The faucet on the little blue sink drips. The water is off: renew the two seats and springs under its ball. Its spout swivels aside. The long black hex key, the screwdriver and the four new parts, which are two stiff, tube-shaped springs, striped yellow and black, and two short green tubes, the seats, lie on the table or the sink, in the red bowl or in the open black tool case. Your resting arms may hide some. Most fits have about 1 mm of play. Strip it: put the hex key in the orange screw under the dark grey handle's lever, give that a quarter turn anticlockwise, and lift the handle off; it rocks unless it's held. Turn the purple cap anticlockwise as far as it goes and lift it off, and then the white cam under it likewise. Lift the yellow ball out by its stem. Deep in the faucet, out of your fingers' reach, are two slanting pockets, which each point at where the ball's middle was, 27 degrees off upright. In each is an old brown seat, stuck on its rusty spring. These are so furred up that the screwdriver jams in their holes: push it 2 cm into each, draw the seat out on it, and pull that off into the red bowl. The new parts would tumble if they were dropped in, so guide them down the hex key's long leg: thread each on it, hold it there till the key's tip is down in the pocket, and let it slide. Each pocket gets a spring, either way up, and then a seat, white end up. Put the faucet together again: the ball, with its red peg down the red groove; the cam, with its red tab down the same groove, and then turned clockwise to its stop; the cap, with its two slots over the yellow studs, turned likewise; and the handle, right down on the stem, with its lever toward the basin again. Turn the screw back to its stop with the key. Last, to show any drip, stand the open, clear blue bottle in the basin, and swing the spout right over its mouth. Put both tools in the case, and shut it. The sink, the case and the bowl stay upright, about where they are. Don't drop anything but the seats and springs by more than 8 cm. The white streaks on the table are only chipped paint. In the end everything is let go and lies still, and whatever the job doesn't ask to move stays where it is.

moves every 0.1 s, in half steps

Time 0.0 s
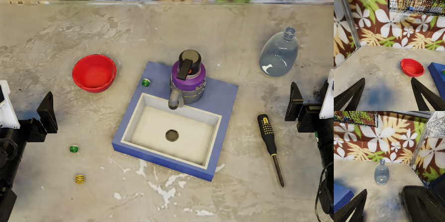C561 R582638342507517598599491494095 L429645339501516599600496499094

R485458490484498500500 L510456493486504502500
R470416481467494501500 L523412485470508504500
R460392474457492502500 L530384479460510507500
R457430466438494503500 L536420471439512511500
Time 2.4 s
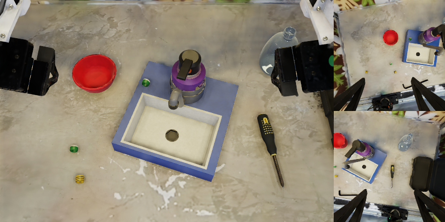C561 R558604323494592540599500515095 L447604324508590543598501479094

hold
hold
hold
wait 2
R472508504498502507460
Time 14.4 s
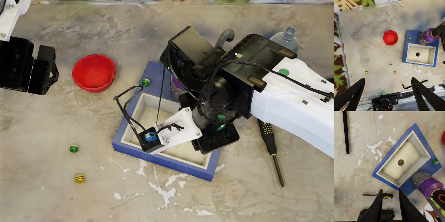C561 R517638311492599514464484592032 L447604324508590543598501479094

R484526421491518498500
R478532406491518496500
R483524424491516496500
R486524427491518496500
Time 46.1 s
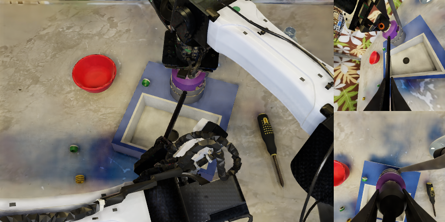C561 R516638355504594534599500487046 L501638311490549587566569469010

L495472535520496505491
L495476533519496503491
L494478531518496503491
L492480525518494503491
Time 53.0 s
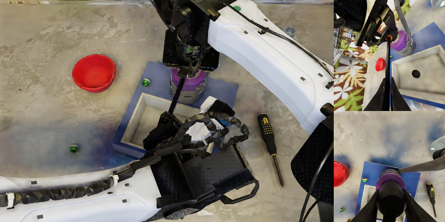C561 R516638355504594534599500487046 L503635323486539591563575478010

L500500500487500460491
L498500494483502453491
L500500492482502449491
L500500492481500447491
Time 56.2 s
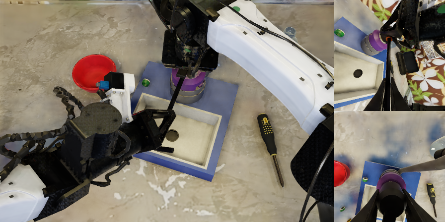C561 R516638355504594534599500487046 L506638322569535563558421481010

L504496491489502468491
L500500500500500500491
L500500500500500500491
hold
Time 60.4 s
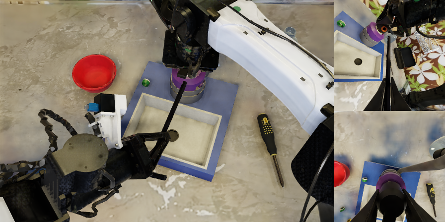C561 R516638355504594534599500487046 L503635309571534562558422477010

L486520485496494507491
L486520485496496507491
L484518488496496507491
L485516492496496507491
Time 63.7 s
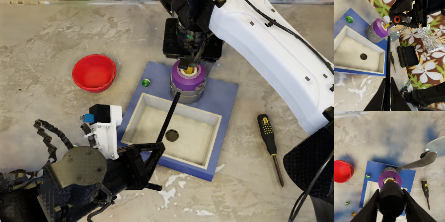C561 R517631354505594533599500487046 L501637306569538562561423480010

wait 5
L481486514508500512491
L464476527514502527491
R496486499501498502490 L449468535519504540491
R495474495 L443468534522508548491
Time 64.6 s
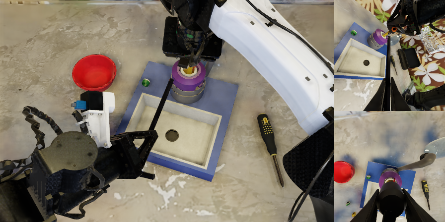C561 R516629355504594534599501487046 L496631311565538566566429476010

R501470465 L449486525516510552491
R512476430493500498490 L453504517513512553491
R518480402491502496490 L456508514510512549491
R514466422 L467512507506510538491
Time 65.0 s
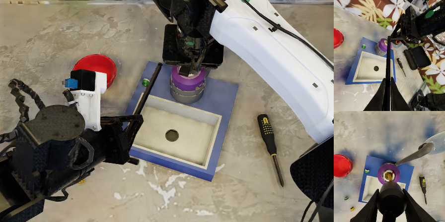C561 R517628347505595531599498489046 L490627316559545567578445469010

R516454423502506506490 L470504510506510536491
R520458422502508506490 L471498516508510535491
R526466406499508502490 L466488528510510537491
R517470425499506502490 L474496520507510531491
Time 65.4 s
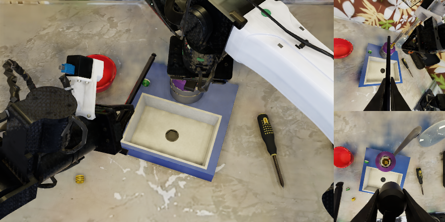C561 R518623336504595532599499488046 L486624320555548569583457464010

R512476422499508502490 L475502523503510534491
R510488416499510502490 L476502527504512536491
R507496398496512499490 L473496539504512538491
R507492419496510501490 L478498525503510532491
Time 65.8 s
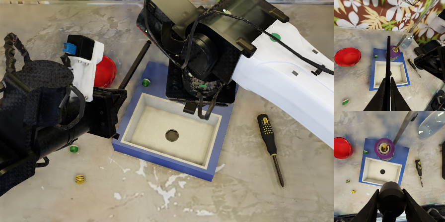C561 R517622325504595531599499487046 L483621326550552569587470461010

R497498428499512502490 L480498526503512532491
R492514427498514501490 L481500528501514535491
R483528417498514499490 L476494542502514537491
R483518432498512501490 L479498531500512531491
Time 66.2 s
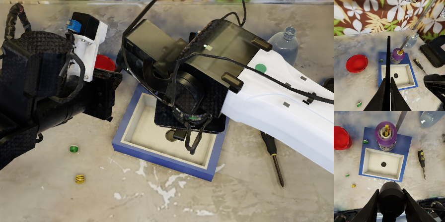C561 R513625314506596529599498485046 L481617333545556569588482457010

R487516437501514504490 L479500529500512531491
R489518437503516503490 L479500529501512533491
R485528425502516501490 L476494540502512537491
R489520437501512502490 L479498531500512531491
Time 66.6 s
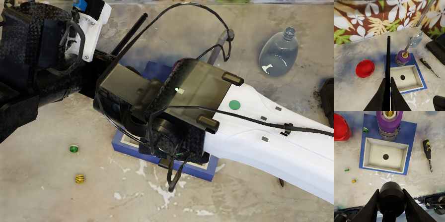C561 R508630304506596529598499483046 L479614339541559569588495453010

R490522441503514503490 L483506513498508523491
R490526443502516501490 L487516497494506516491
R487536431502516499490 L490518493493504512491
R490526443502512501490 L492514494494502510491
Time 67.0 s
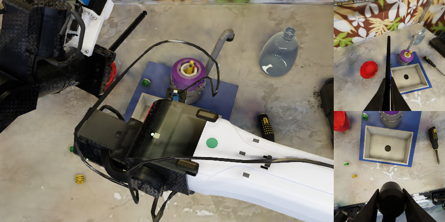C561 R504634295506595529598501480046 L478614340539562568587499450010

R485540461502514499490 L493512496496502507491
R478556475503516497490 L493510498495502505491
R464570477503514495490 L495510497497502505491
R475560478502510493490 L496506499
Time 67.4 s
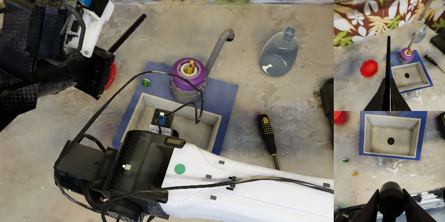C561 R497641290506595530597501476046 L477615340538563567586501450010

R473558487503510495490 L498504499
R470556496503510497490
R460566499503510497490
R468552496504506499490
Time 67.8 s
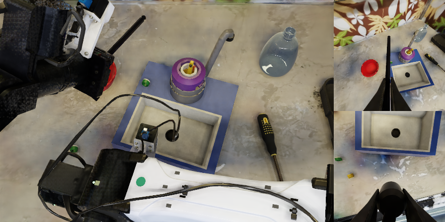C561 R491652290509595530596499473046 L477615340538564567586501449010

R464548498504506501490
R464544498504506501490
R460552499504506499490
R470550496503506497490
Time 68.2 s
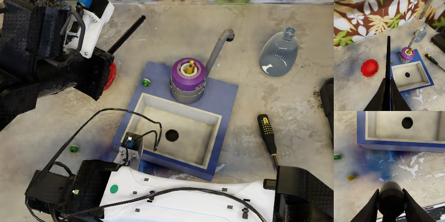C561 R484660290509595531596500472046 L477615340538564567586501450010

R486542495503506497490
R497532497
R503528497
R507530496
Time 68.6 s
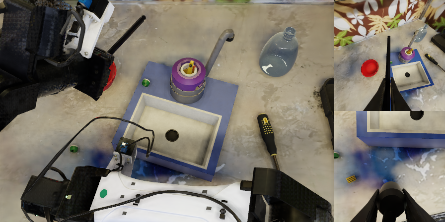C561 R481664290507595532595503470046 L477615340538564567586501449010

R515534494500502494490
R519530493500502492490
R521528492500502492490
R521526492500502492490
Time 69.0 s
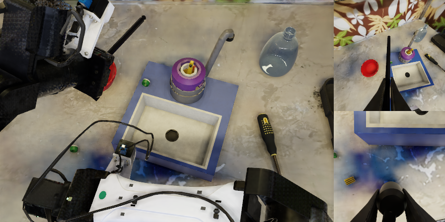C561 R480667290506595532595504470046 L477615340538564567586501449010

R523530492500502492490
R525532491499502490490
R523528492499502490490
R523522492499502490490
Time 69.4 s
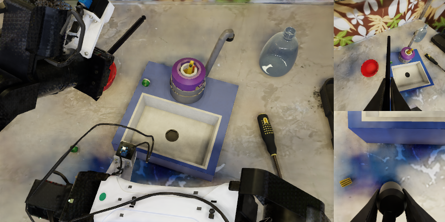C561 R480669290506595532595504470046 L477615340538564567586501449010

R523516492500502492490
R525514491500502492490
R525512491499502490490
R525510491499502490490
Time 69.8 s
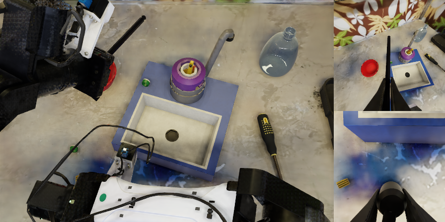C561 R480670290507594532595503470046 L477615340538564567586501449010

R521508492500502492490
R519508493500502492490
R513504496
R508500500
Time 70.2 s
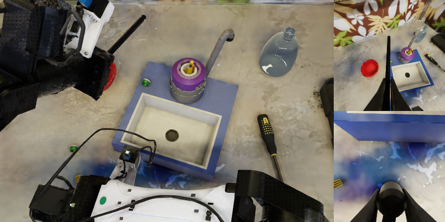C561 R483671289510594532595500469046 L477615340538564567586501449010

hold
hold
hold
hold
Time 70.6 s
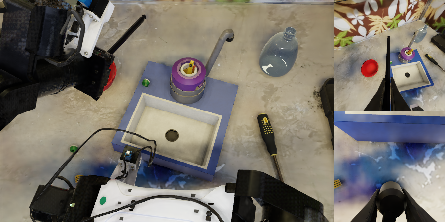C561 R483671289510594532595500469046 L477615340538564567586501449010

R498500501500500500521
R498500501500500500521
R498500501500500500519
hold
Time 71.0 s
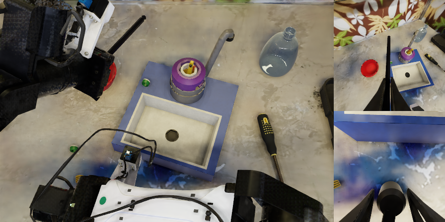C561 R483671289511594532595499469065 L477615340538564567586501449010

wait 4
R493470490
R492442477
R491434475
R515430486
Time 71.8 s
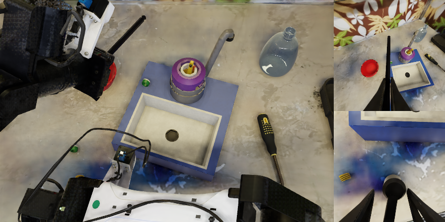C561 R481666287510594532595500470065 L477615340538564567586501449010

R542424501500498500500
R563414516
R570408522499496504500
R574412529499494502500
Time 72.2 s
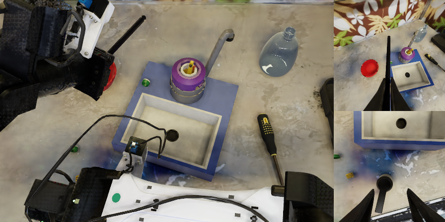C561 R488655288510594532595501470065 L477615340538564567586501449010

R558440521498492501500
R559450517498490499500
R567454517498488499500
R578448520498488499500
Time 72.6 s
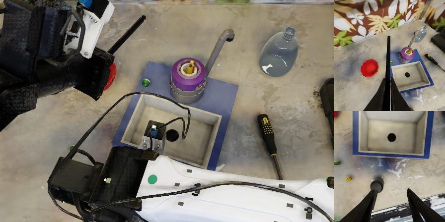C561 R497648292510594532596499472065 L477615340538564567586501449010

R561450518499490502500
R559454519499490502500 L516514481500510500491
R566462519498488501500 L531528462499520498491
R581464521496486501500 L545538444501528498491
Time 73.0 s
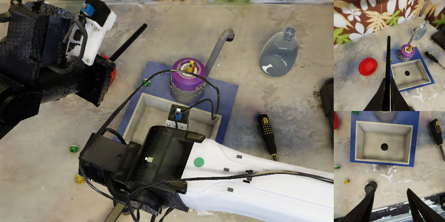C561 R507642296509594533597499475065 L478620338540566564585500447010

R563466518497488503500 L543518453505526496491
R561464516497486503500 L547506454509528493491
R561466516497486503500 L548506458510530493491
R575468517494484502500 L553518446509534493491
